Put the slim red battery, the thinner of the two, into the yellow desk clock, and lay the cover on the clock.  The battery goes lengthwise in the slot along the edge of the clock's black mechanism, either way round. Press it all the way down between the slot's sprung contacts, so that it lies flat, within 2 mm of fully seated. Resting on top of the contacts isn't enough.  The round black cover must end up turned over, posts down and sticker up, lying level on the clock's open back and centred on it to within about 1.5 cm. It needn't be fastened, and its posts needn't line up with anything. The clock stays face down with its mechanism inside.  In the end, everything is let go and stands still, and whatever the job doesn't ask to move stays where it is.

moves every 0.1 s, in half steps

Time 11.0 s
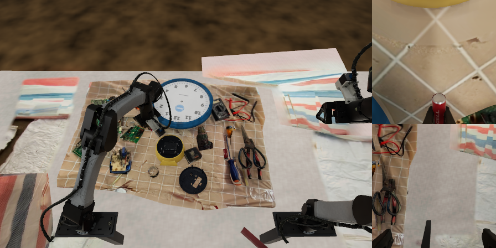C555 R619645358500588547600498503093 L457720394498600498423498437011

L499492498501500498490
L499490498500500500490
L499490498
L501476498
L501464496
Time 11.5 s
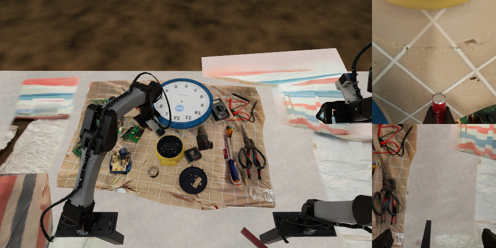C555 R619645358500588547600498503093 L456719393498600497423497437011

L504428495
L509394497
L520376481505494497490
L527376460502488499490
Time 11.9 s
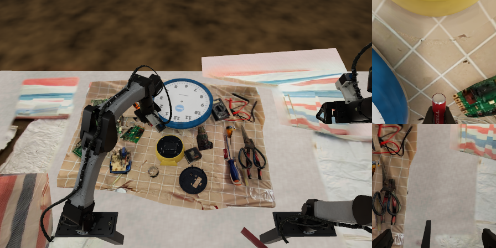C555 R619645358500588547600498503093 L459708393499600498422498437011

L543404419500456500490
L561430395498426499490
L574462374498404499490
L583482371500390500490
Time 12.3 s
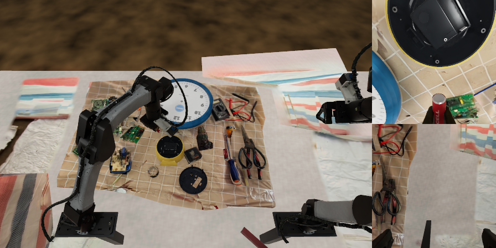C555 R619645358500588547600498503093 L469698375497600496442495419011

L580500388504386499490
L579508413509384497490
L558522455511412493490
L543534488511440491490
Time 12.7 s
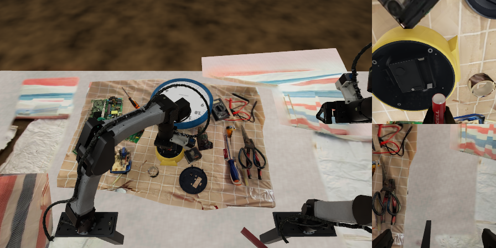C555 R619645358500588547600498503093 L479702357494600493480492402011

L526534516511462491490
L521530527513476491490
L519522527511486491490
L516520522509490492490
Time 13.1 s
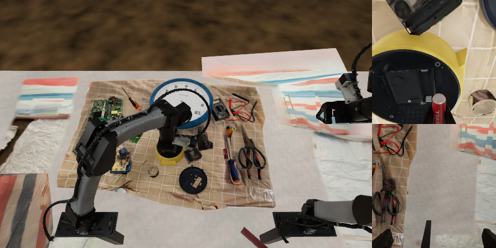C555 R619645358500588547600498503093 L480706357496600495490495401011

L514512521508492494490
L513508519507494496490
L509506517506494495490
L507506517505494497490
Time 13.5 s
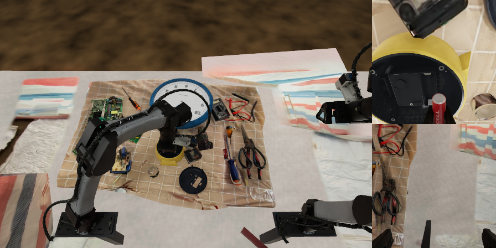C555 R619645358500588547600498503093 L481707358497600496491496400011

L508506515505494497490
L509506513505496497490
L508506515505496497490
L508506515505496497490
L506506514505496497490
L506506514505496497490
L505506516505494497490
L506504514505496497490
L506504514505496497490
L507508517505496497490
L509510519505494497490
L510518522505494497490
L512524522505494497490
L512528522505494497490
L508530521504494499490
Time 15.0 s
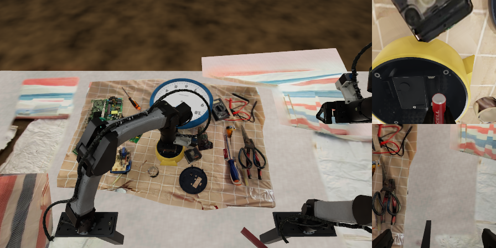C555 R619645358500588547600498503093 L482707359498600498491497400011

L507530519502494499490
L505526516502494501490
L504524516502494501490
L504520516502494501490
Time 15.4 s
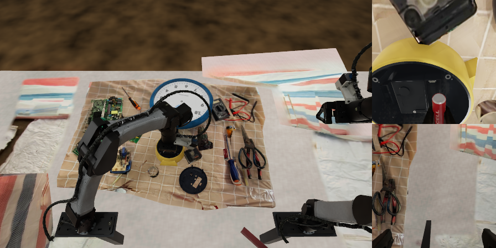C555 R619645358500588547600498503093 L482709359498600497491497400011

L504518516502494499490
L504518516502494499490
L504518516502494499490
L504518516502494501490
L504518516502494501490
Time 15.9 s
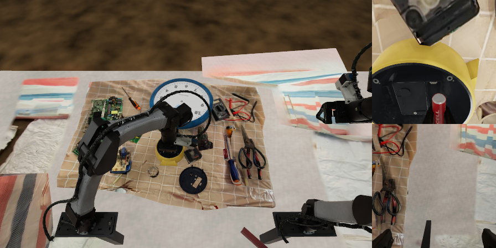C555 R619645358500588547600498503093 L482709359498600497492497400011

L502516513
L502510513
L504508514
L502508513
L504508514
L502508513
L502508513
L502508513
L503508511
L503508511
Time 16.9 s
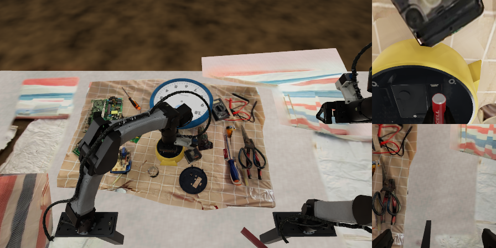C555 R619645358500588547600498503093 L482710359498600497492497400011

L503506511
L501506509
L501508509
L501506509
L501506509
L501506509
L501506509
L501506509
L501506509
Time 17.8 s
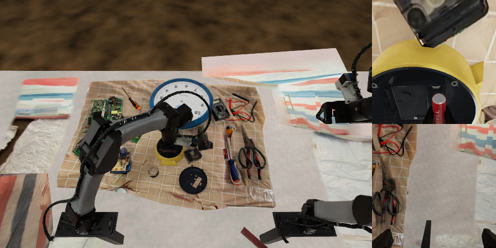C555 R619645358500588547600498503093 L482711360498600497493497400011

L502502507
L502498507
L503496505
L503496505
L503496505
L503496505
L502496507
L503496505
L501498504
